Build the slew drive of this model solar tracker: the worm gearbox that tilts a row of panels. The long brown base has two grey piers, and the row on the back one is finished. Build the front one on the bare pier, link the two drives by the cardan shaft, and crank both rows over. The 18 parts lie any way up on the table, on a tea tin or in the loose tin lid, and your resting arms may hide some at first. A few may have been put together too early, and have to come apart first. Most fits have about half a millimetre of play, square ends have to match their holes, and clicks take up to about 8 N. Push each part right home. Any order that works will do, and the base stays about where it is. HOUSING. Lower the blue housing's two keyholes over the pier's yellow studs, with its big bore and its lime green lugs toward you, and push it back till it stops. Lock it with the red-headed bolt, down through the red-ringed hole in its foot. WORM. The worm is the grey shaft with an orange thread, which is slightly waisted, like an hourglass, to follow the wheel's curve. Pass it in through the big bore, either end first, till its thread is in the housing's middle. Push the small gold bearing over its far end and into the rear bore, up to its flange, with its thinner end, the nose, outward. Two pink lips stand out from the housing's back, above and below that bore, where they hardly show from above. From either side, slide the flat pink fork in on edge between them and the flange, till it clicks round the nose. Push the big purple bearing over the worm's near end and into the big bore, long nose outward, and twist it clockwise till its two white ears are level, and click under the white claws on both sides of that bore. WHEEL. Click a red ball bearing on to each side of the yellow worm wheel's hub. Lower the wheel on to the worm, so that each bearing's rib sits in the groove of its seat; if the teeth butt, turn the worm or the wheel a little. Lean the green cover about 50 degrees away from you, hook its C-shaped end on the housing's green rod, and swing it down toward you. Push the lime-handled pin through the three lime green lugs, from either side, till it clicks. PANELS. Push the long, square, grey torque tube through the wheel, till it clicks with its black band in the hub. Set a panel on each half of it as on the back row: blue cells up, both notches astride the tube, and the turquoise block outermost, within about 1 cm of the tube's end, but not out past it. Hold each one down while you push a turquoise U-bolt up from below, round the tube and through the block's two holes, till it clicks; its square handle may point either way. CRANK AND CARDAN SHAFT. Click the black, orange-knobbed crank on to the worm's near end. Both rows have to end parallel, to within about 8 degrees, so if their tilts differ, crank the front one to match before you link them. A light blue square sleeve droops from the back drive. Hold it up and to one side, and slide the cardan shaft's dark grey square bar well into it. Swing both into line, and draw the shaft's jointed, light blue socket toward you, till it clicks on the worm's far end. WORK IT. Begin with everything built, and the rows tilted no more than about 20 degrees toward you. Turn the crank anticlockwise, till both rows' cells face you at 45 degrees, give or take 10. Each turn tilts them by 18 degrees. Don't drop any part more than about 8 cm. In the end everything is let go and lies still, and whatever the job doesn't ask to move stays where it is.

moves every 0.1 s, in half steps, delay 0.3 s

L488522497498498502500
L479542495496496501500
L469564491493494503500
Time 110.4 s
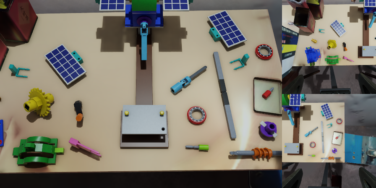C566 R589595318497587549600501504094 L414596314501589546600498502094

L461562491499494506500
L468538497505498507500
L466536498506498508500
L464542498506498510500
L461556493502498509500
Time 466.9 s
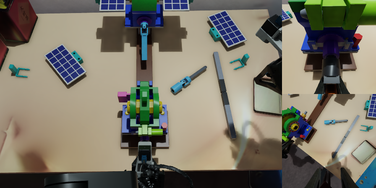C566 R569638322462588528580516558034 L505695294501545589600499500018

L495494523508494500490
L492492527509492498490
L491488531511490498490
L488486536513490497490
L488486534513490497490
L488486534513490497490
L488486534513490499490
L488486534513490499490
L489490528511492498490
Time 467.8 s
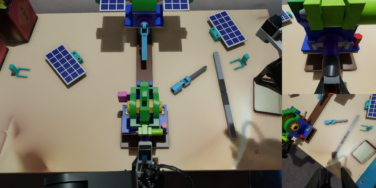C566 R569638322462588528580516558034 L505695294501545589600499500018

L493492523509494498490
L496496518507494497490
L496498518507496497490
L499500512505498497490
L501502506502498498490
L499504504
L501504504
L501504504
L501502504
L501504504
L501504504
L501504504
L501504504
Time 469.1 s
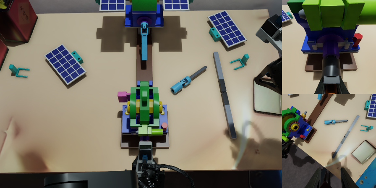C566 R569638322462588528580516558034 L505695294500545589600500500018

L501504504
L501504504
L501504504
L501504504
L501504504
L501504504
L500502502498500500490
L500502498492500498490
L500502498488500499490
L500502498484500500490
L500502500486500499490
L498502502490500500490
L497500505496500501490
L496498509
L495496515500498500490
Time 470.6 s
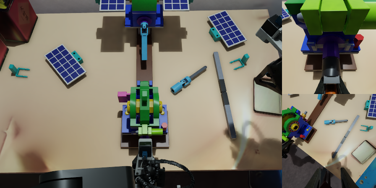C566 R569638322462588528580516558034 L505694294500549587600499501018

L491492521502496500490
L490488526504494499490
L489484530506492499490
L489486530506492499490
L489486530506492499490
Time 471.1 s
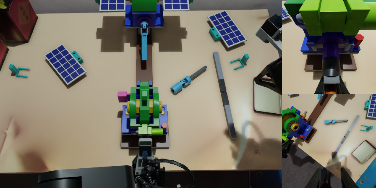C566 R569638322462588528580516558034 L505694294500549587600500501018

L489486530507492497490
L489486530506492499490
L491490523504494499490
L494494519502496498490
L495496513500498500490
L495498511
L496500507498500500490
L498502502496500499490
L498506498494502501490
L498506498494502501490
L498504500
L498504500
L498504500
L498506500
L498506498
L498504500
L498504500
L498504500
L498504500
L498504500
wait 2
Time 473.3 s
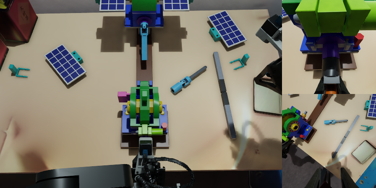C566 R569638322462588528580516558034 L505694294500551586600500500018

hold
R500500500500500500518 L500504498502500500520
R500500500498500500518 L500504498502500500520
R496508507494508501510 L500504498502500500517
R491518514490514500500 L507506487
R485528523484524498500 L510506482
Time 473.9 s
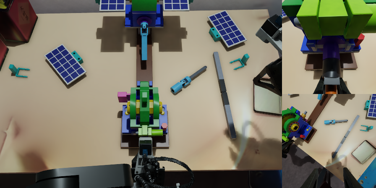C566 R569638322462588528580516558046 L505695295499551586600501500028

R482534533482530496500 L507506485
R478538542483538494500 L507508485
R478538550483544494500 L507508489
R475538556485550493500 L503506495
R474538560486552491500 L500506498
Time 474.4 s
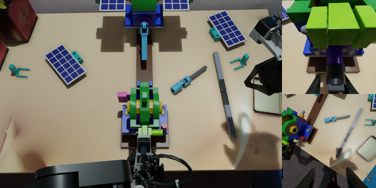C566 R567644324463590522585522548052 L504694296498551586600501501036

R472538559488556491500 L500506500
R470540559488556491500 L500506500
R468542558490558490500 L500506500
R469542556490558490500 L500506500
R467544556492558490500 L500504500
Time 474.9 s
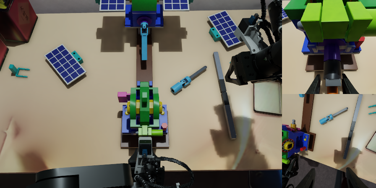C566 R560653330471594517594525521052 L505694295500551586600501500036

R465544554492558490500
R463546553492560488500
R461548553492560488500
R464548551492558488500
R465550547491558488500
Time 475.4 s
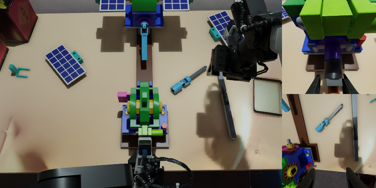C566 R551664337480597514597522488052 L505695295499551586600501500036

R467554546488558489500
R468556540486558489500
R470564532485556486500
R471570520481556483500
R475578509479554483500
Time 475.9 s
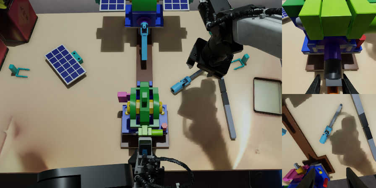C566 R542674347486598511588517457052 L505695295499551586600501500036

R481580502480550481500
R494564492484538482500
R500558490487528483500
R505550487491522486500
R504550491493516486500
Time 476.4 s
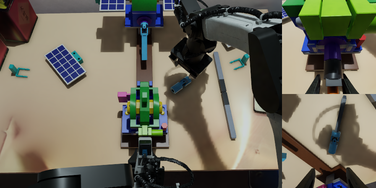C566 R533688353491599505572510431052 L505695295499551586600501500036

R504548491493514486500
R503536497497508487500
R504522499499506487500
R506514499501502488500
R506512501500502490500 L501498494
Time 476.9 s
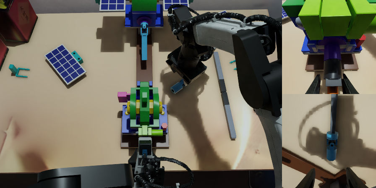C566 R533696352494600500563504422052 L505695295499551586600501500036

R506512499500500490500 L501496488
R506512499500500490500 L500496490
R505512497498500489500 L499494485
R505508495498500491500 L495490485
R506504493 L495490487
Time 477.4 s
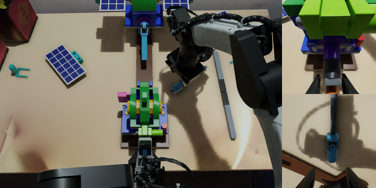C566 R533697352496600501562503421052 L505695294500551586600499500036

R508500492 L497488485
R506500491 L497484485
R504500493 L496484489
R503500495 L495484493
R501498496 L497484497
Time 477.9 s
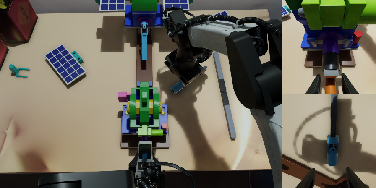C566 R533698353500600501562501421052 L506695292500551586600499500036

L497484497
L498484498
L498484498
L500484498
L504484499
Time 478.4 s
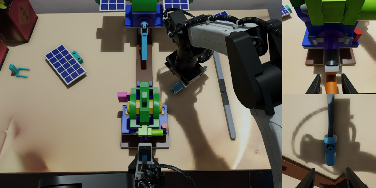C566 R533698352500600500562500421052 L505695291500551586600499501036

L506484501
L506488501
L502494500
hold
L499496496
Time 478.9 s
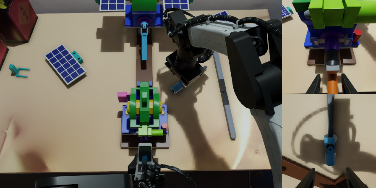C566 R533698352500600500562500421052 L505693291499551586600501500036

L500494490
L499490485
L500488482
L498484483
L498480483500498502500
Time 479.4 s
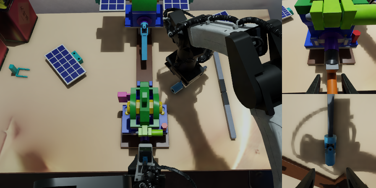C566 R533698352500600500562500421052 L505693290499551586600501500036

L494474490497498505500
L491470496494498509500
L487468501491496510500
L485472503487496511500
L480474506485496513500
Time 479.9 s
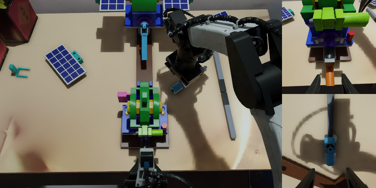C566 R533698352500600500562500421052 L506689286500551586600501500036

L476476505482496514500
L471474510480496518500
L468472513477496519500
L462460516472496522500
L455450517470496526500
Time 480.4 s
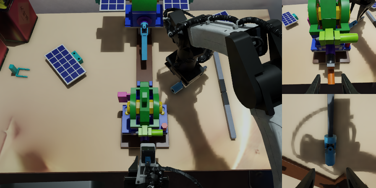C566 R533698352500600500562500421052 L505680287497554584600504501036

L440442519463498528500
L427440522456498531500
L411450523447500533500
L403458523441504534500
L402476517438508531500
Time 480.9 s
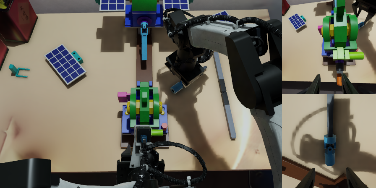C566 R533698352500600500562500421052 L499667291489563577599511504036

L407486514437514525500
L436502500449514517500
L440508501446520510500
L436512504443522506500
L451512501452520502500
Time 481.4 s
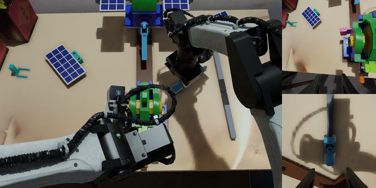C566 R533698352500600500562500421052 L482655300478579557597525503036

L446510502454522494500
L445512500451530489500
L454516496458526488500
L448514503461528483500
L452514502460534477500
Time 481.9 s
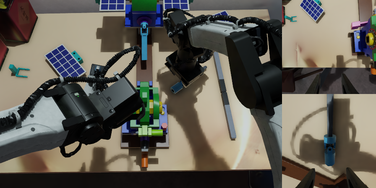C566 R533698352500600500562500421052 L470653305481590539596525491036

L459516499464532478500
L457506507474534471500
L463500508479540465500
L472500508484538463500
L466492513492538463500
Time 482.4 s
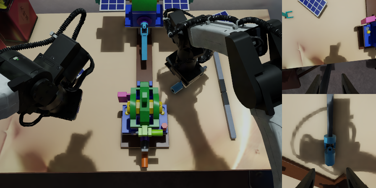C566 R533698352500600500562500421052 L456651310491596525597514480036

L472486514497544460500
L480482514501540461500
L474468525511540459500
L474452535522542458500
L470440540532540458500
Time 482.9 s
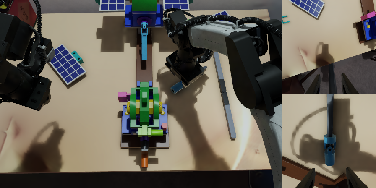C566 R533698352500600500562500421052 L443648314508598519595499467036

L470438540536538461500
L498454528527534469500
L518468520520528476500
L529480515515522481500
L528486512510516482500
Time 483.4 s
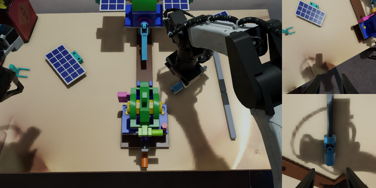C566 R533698352500600500562500421052 L430641319525593526589489455036

L524486514510512484500
L524486514510510484500
L520488513507508485500
L516490510505506487500
L512492511504502491500
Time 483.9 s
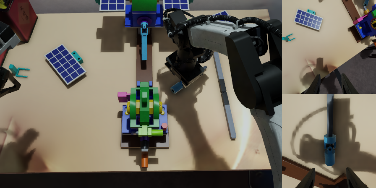C566 R533698351500600500562500421052 L430640319530591527584488448036

L506498508503500495500
L501502504
L499504506
L497504505
L497506503
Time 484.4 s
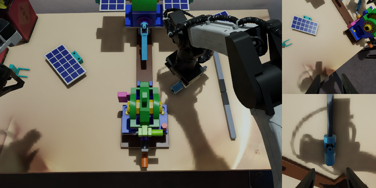C566 R533698351500600500562500421052 L433638320537588529581484444036

L498506502
L498506500
L497506497
L497506497
L499506496
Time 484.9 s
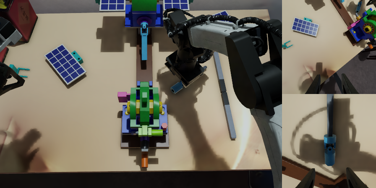C566 R533698351500600500562500421052 L433637321537588530581485444036

L499506496
R500516502 L499506496
R498532500502502502500 L499506496
R498548500 L499506496
R500556500 L499506496
R500554502 L498506498
R500560498 L498504498
R504566491495500497500 L498504498
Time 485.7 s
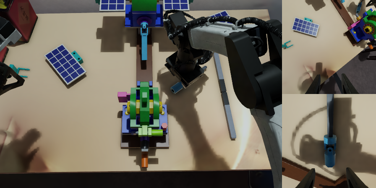C566 R533700352499600501562501421052 L433637321537588530582485444036

R505566489495500497500
R504562491495502497500
R503552495
R503552495
R503552495
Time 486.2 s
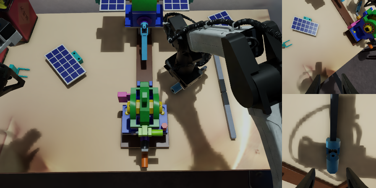C566 R533704352499600502562502421052 L433638320537588529582484445036

R503554497
R503548497
R503542497
R502538498
R500536498
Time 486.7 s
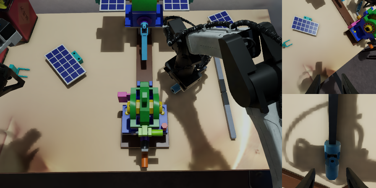C566 R533707352499600501561502421052 L433638320537588529582484445036

R501536496
R503536497
R502530498
R500516502
R496502507
R496496507
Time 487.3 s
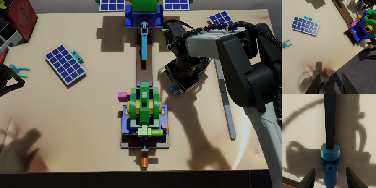C566 R533711351500600500561500421052 L433638320537588529582484445036

R499498504
hold
R500498498500498500460
R500498498500498500460
R500498498500498500468
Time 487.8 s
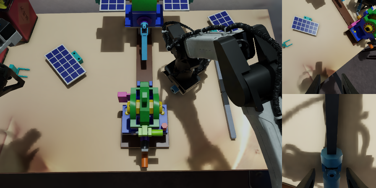C566 R533712352499600500561501421052 L433638320537588529582484445036

R502498498500498500478
R502500498500498500478
R500500498500500500478
hold
hold
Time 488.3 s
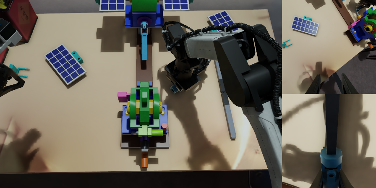C566 R533712352499600501561501421024 L433638320537588529582484445036

R503500497
R503500497
R503500497
R501500496
R503500497
R503500497
R503500497
R503500497
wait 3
R501484496 L517512514497496503500
R501470496 L535524528494492507500
R501450496498498500490 L552536543493488511500
R500428500 L562540551495486513500
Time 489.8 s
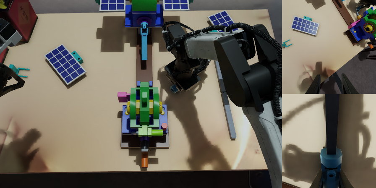C566 R533712352499600501561502421024 L433638320536588529582484445036

R496422507502496502490 L548528550499482514500
R493426513505490507490 L547524554505478513500
R491440510505482513490 L552520561509476514500
R491454502503476515490 L563520568511476515500
R489462504504472519490 L566522570511476513500
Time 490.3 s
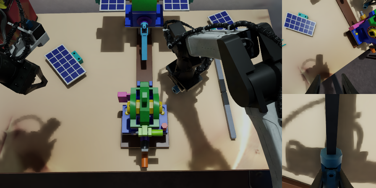C566 R534707350500600499561499421024 L443647325529593524585486449036

R487462513507470522490 L567516577516474512500
R486458524512470527490 L568512581520472511500
R485458531515478524490 L549500566519478508500
R482458533517476524490 L549502564521478507500
R480460534519474525490 L555504566521478505500
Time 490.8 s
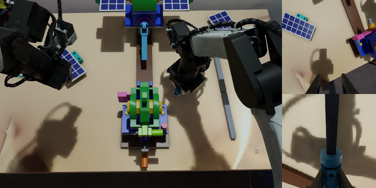C566 R534705345495600495572501430024 L456655332518595525591494458036

R479460530519470527490 L572512572523478507500
R482460533517478524490 L559504558520484504500
R482460535519476525490 L558502560522480503500
R480458534521474525490 L557502564524478501500
R481458531522470528490 L571510574526476502500
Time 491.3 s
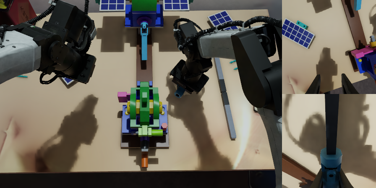C566 R534704344486599496580509441024 L467661339510594532595500467036

R480460532519476523490 L561506557522484501500
R480458534521476525490 L561506555523482499500
R480458534521474525490 L562506559527480500500
R481458531522470528490 L577512569529476498500
R482458535521476523490 L564508553525484499500
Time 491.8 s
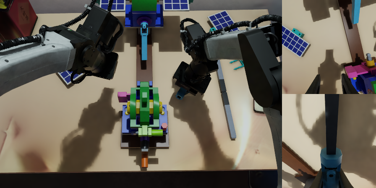C566 R534703343478597496586518453024 L477667346505592538597505476036

R480458532521474523490 L562508551525482498500
R480456532523472526490 L563506555528480496500
R481456529522470528490 L579512567532478493500
R483456531521476523490 L565508550526484494500
R480456532521474525490 L561512549526484494500
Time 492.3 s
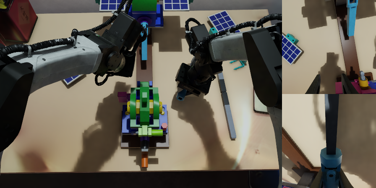C566 R533702341470595495590527466024 L487673352500589546599507486036

R479456530522470528490 L561512557527480492500
R482456527522468528490 L567514564529480490500
R482456525522466530490 L560528561527484492500
R482456525524464530490 L543532555522488495500
R480456524522466530490 L531526554519490496500
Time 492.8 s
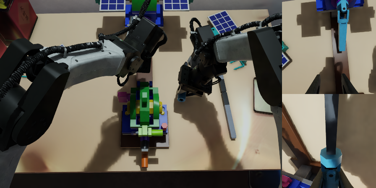C566 R533701340463593494592536481024 L498679360499583555600504496036

R481456518522462532490 L521508542517492498500
R482456514523458536490 L518492531515494497500
R483456511522454538490 L515482524513496497500
R484458507520452539490 L513482523513496497500
R483462504519450541490 L514484522513496499500
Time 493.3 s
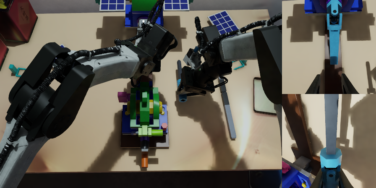C566 R532700340454588491588547502024 L503687366497580559600503501036

R480464506521452544490 L514484520513496499500
R480476506521454544490 L511488517511496498500
R484490500517458543490 L506496508506498499500
R485500501512468538490 L504502501
R487502503509476531490 L504504499
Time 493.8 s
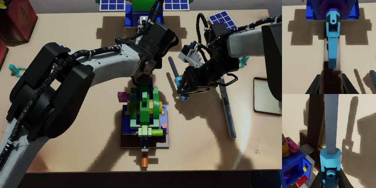C566 R532695339442580486575559530024 L504685369498578563600501502036

R488502508508484527490 L505500497
R487502511509488525490 L504498499
R487504513507490522490
R489502514505492522490
R488498516506496520490
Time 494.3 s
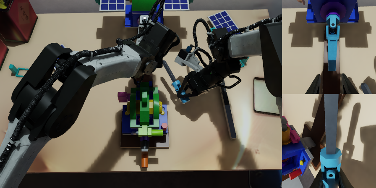C566 R531698337435573480560566546024 L505685370497577564600501503036

R490492516504498517490
R490488516503500515490
R490490516503500515490
R490490516501500515490
R490490516501500515490
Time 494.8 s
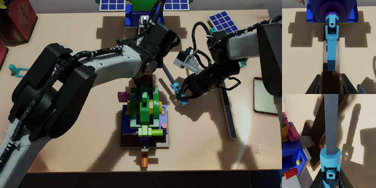C566 R531700336433571478556567550024 L505685370497577564600501503036

R493490513501502513490
R495492505498502508490
R496496499
hold
hold
